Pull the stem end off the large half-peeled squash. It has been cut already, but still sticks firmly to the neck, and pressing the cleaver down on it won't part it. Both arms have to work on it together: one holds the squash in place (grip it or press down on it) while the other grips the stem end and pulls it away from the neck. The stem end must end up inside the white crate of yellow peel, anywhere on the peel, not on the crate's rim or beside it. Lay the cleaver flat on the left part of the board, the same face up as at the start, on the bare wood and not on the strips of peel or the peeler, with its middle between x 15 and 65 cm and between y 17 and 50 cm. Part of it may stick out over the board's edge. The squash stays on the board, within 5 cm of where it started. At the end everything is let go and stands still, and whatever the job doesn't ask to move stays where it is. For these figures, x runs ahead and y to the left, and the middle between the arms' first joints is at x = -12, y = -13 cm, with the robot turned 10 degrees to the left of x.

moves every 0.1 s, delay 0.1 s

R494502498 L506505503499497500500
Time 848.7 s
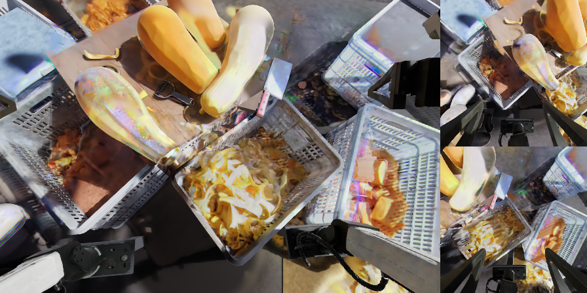C571 R585576305496589545600502504094 L407575293499589546599497509094

R489504497500498500500 L512510506499493500500
R470511492501495500500 L521518511498487499500
R455515487503493500500 L525521515498481500500
R441517481506491501500 L525521517499477500500
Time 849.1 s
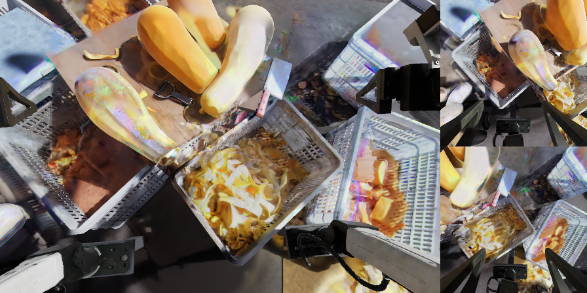C571 R582579304495591542600502508094 L411579294499591543599496511094

R436516481508493501500 L523521519500473501500
R435517483509494502500 L521524520499471501500
R434518487508496502500 L521525521499471501500
R436519489508497503500 L522525520499471501500
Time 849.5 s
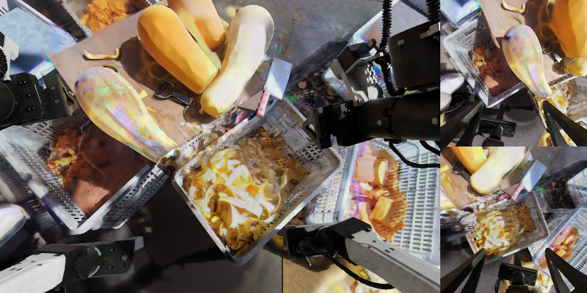C571 R558588295487590541596502527094 L423587298493592538596497527094

R435518490509498504500 L522525519500471501500
R435520491509498504500 L523526518500471501500
R432521492508498504500 L523525518500471501500
R430523494507498504500 L523523518499472501500
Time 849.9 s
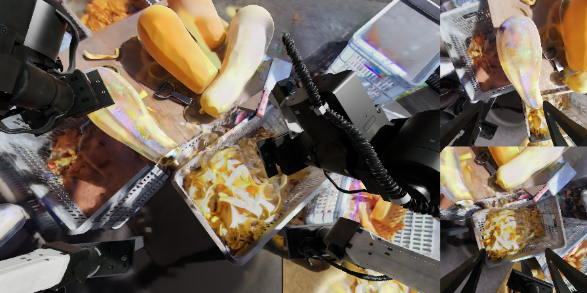C571 R535597287480589541591501541094 L433596304485594531588498548094

R429524494507497504500 L523520519500473501500
R428525494508496505500 L517510516502477501500
R427526494508495505500 L510505510502482502500
R427530497507494505500 L502498505502487503500
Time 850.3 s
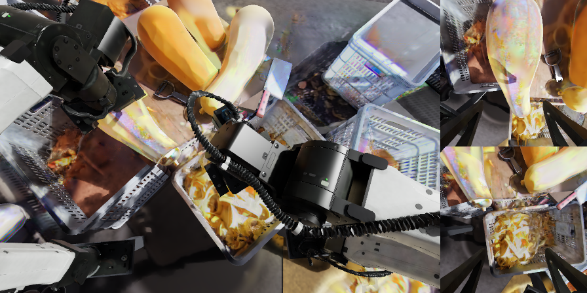C571 R509609281475588541585499553094 L444606310479595523574500567094

R427531500507493506500 L498495502502492503500
R432527505507493507500 L496495499501495504500
R435521508507493508500 L495495498500497504500
R447508510507495509500 L495495498500498504500
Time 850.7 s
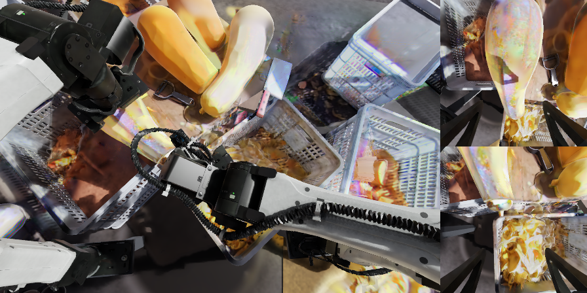C571 R490625278473587540580497560094 L445607311478595523569498573094

R457500509506495508500 L495495498500498504500
R472492507505497506500 L496496497499499503500
R480489505505498505500 L497498497498499503500
R486490503504498504500 L497500497
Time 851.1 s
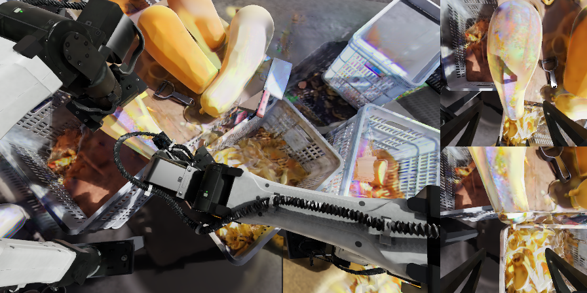C571 R481629280468585541578499563094 L444606311477594524568498574094

R490492502504498502500 L498501497
R491493503503499502500 L499501497
R492493502503499501500
R493493502503499501500
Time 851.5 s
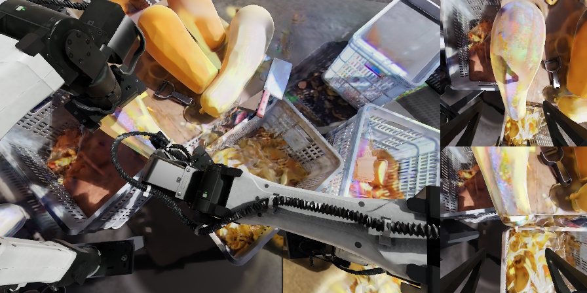C571 R479628280466584542577500564094 L444606311474594522567501574094

R495495502
R499499502
hold
hold
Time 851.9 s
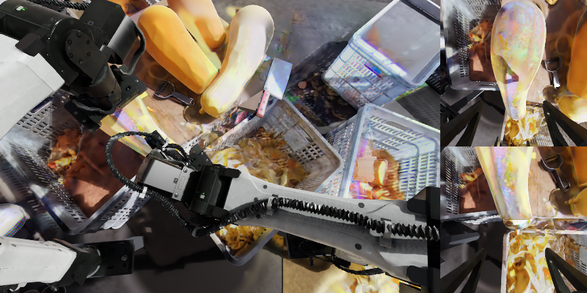C571 R478627281464583543576499565094 L444606310474594522567501574094

hold
hold
R498507505499500500493 L499510502500500499491
R495515509499499500493 L497521504500500499491
R491526516499499500485 L495535507500499499482
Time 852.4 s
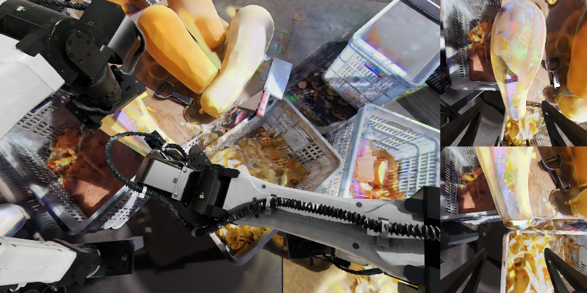C571 R477628281465583544576498565090 L443606310474594522567501574088

R489532521499498501489 L494543510501499499486
R489531521499499502494 L495536513503499498490
R488528517499498503500 L495529515504499498500
R488524512498498503500 L496522515504500498500
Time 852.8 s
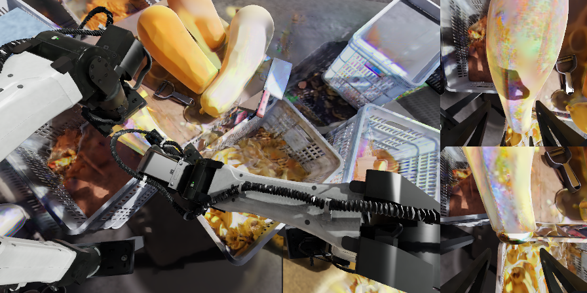C571 R475637287466583544576496565077 L442617310473594519566504575070

R488523511498498503500 L497519513503500498500
R491518510497499502500 L496519511
R491510510498499502500 L495519509
R490503509498499503500 L496516507
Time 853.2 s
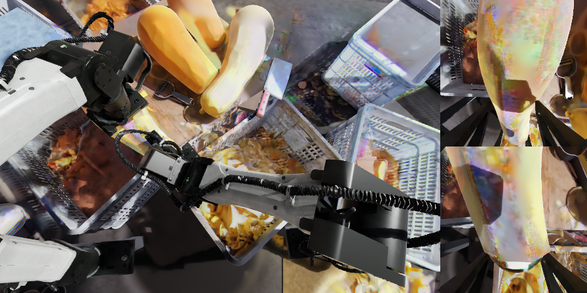C571 R472645289466583544575496566077 L442621312474594522565501576070

R490500509498499503500 L497512505
R494502506497500503500 L496511503
R498503504497500502500 L496511502
R499502501497499502500 L495511502
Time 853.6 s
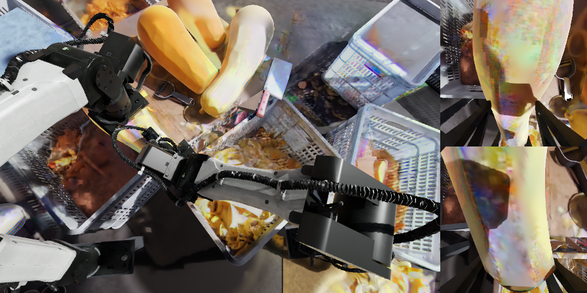C571 R469645292465582545575496566077 L442622313474594523566500575070

R500502501497499502500 L495511502
R500502501497499502500 L495511501
R500502501497499502500 L496511501
R500502501 L496511501
L496511501
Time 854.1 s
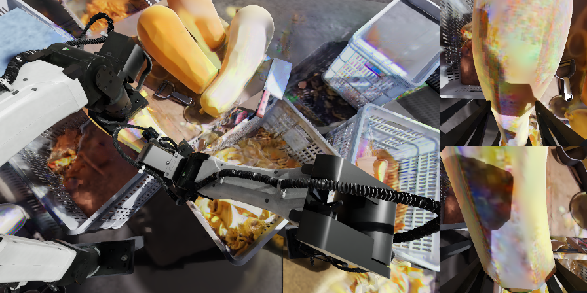C571 R469646292464583543575498566077 L442622313474594523566500575070

L496511501
L496511501
L496511501
L496511501
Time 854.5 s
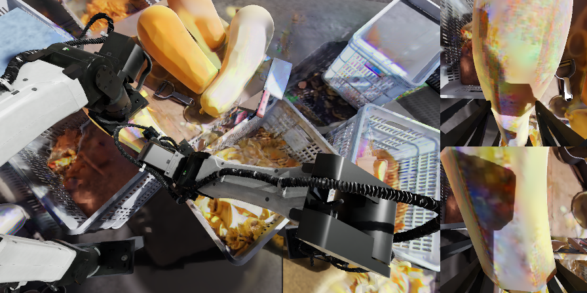C571 R469646292463583542575499567077 L442622313474594523566500575070

L496511501
L496511501
L496511501
L496511501
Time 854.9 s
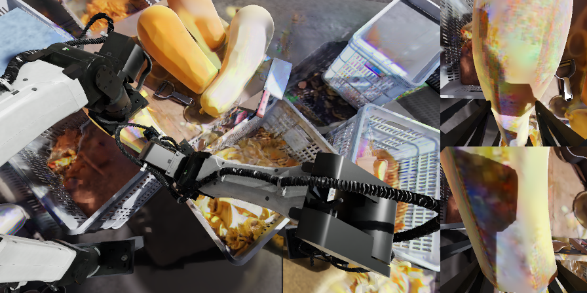C571 R469646292463583541574500567077 L442622313474594523566500575070

L496511501
R500499501501501499460 L496511501
R500499501501501499460 L496511501
R498499499500500500460 L496511501
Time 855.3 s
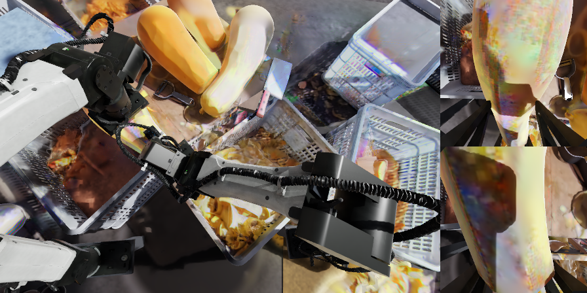C571 R470646292463583542575499566070 L442622313474594523566500575070

R498499499500500500460 L496511501
R498499499500500500460 L496511501
R502499495 L496511501
R506499491 L495511501
R510499487 L496511501
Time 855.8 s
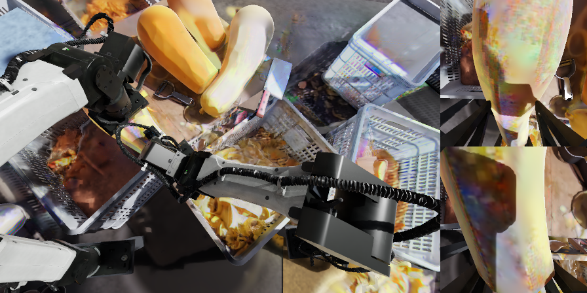C571 R470646292463583542575499567070 L442622313474594523566500575070

R515499484 L496511501
R519498480 L495510502
R523497476498500497490 L495510502
R523497475496500496490 L495510502
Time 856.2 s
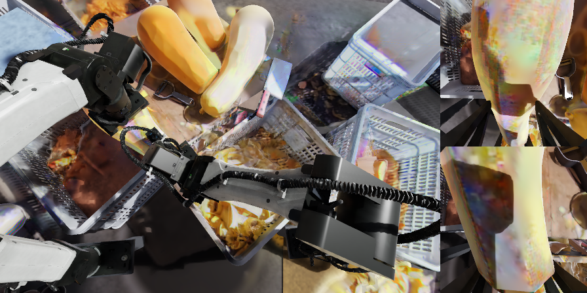C571 R470646292460579546575500566070 L442622313475594523566500575070

R525497472495500495490 L495510502
R527499469494500493490 L495510501
R530499467493500493490 L495510501
R531499466492500492490 L495511501
